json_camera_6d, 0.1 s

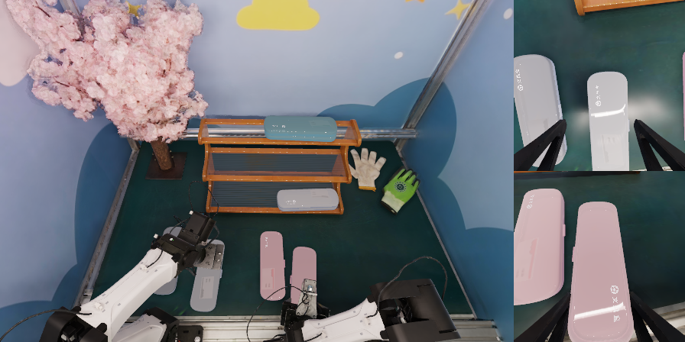R 134 385 794, 12 -9 99, 99 13 -11, 71. L -163 252 833, 3 30 95, 99 11 -7, 92. Camera 877, 2 -63 -78
{"right": {"position": [0.134, 0.385, 0.794], "rotation": [0.116, -0.987, -0.108, 0.985, 0.128, -0.112], "gripper": 0.071}, "left": {"position": [-0.163, 0.252, 0.833], "rotation": [0.122, -0.949, 0.292, 0.992, 0.107, -0.069], "gripper": 0.092}}

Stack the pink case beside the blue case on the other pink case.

{"right": {"position": [0.126, 0.360, 0.769], "rotation": [0.123, -0.986, -0.109, 0.987, 0.133, -0.092], "gripper": 0.031}, "left": {"position": [-0.160, 0.288, 0.811], "rotation": [0.071, -0.975, 0.211, 0.997, 0.064, -0.042], "gripper": 0.093}}
